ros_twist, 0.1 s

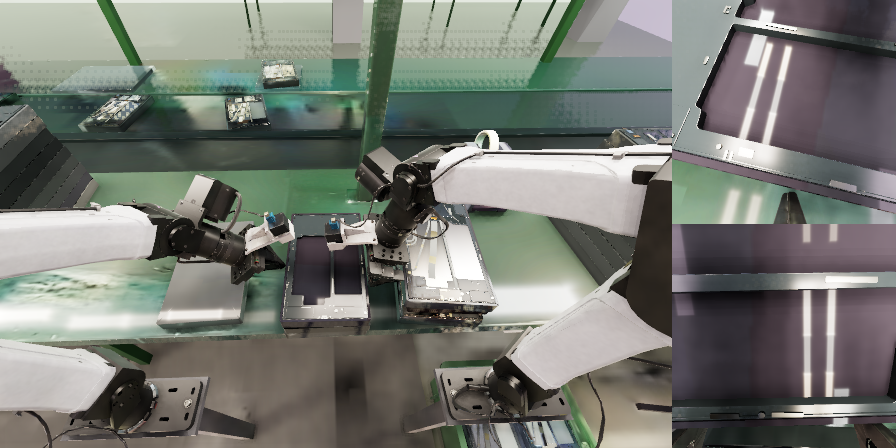R 228 -102 77, 1 24 -97, 100 -3 0, 95. L 232 89 66, 12 -67 -73, -98 -18 0, 0. Camera -71 -17 557, 64 -3 -77, -3 -100 1

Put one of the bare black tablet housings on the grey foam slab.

right_twist: {linear: {x: 0.002, y: 0.022, z: 0.008}, angular: {x: 0.13, y: -0.01, z: 0.05}}
right_gripper: {position: 0.095}
left_twist: {linear: {x: 0.002, y: -0.023, z: 0.025}, angular: {x: -0.15, y: -0.05, z: -0.06}}
left_gripper: {position: 0.000}
